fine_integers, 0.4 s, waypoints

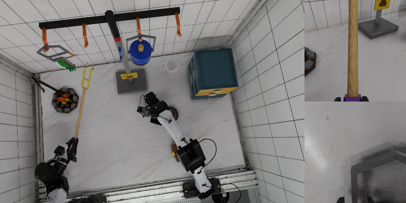R 409 -129 24, -3 -1 -100, 91 -41 -2, 25. L 336 305 135, 83 -49 -27, -50 -86 2, 20. Camera 283 -74 1164, 19 -3 -98, -14 -99 0
40902,-12919,2404,-26271,-17083,403,2503,33629,30464,13490,21947,-5751,16579,1988

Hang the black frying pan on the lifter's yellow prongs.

41140,-12425,2183,-26290,-17214,111,2532,33631,30475,13500,21984,-5822,16490,912
